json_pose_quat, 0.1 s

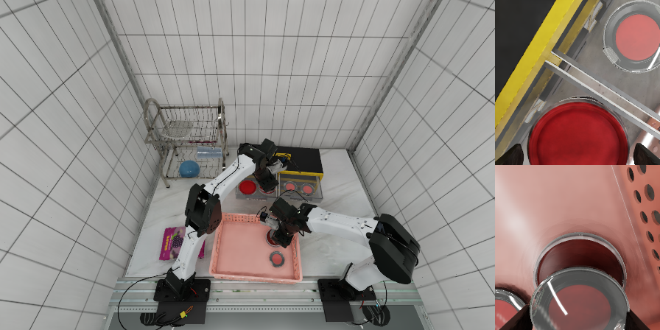R 191 -69 51, 10 20 -97, 88 -48 0, 61. L 388 -27 155, 18 -33 -93, -89 -46 0, 86. Camera -124 68 886, 64 0 -77, 0 -100 0
{"right": {"position": [0.191, -0.069, 0.051], "rotation": [0.061, -0.854, -0.507, -0.097], "gripper": 0.061}, "left": {"position": [0.388, -0.027, 0.155], "rotation": [0.097, 0.838, -0.511, 0.164], "gripper": 0.086}}

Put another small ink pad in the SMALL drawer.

{"right": {"position": [0.214, -0.085, 0.133], "rotation": [0.065, -0.872, -0.470, -0.122], "gripper": 0.050}, "left": {"position": [0.380, 0.032, 0.209], "rotation": [0.097, 0.845, -0.485, 0.201]}}
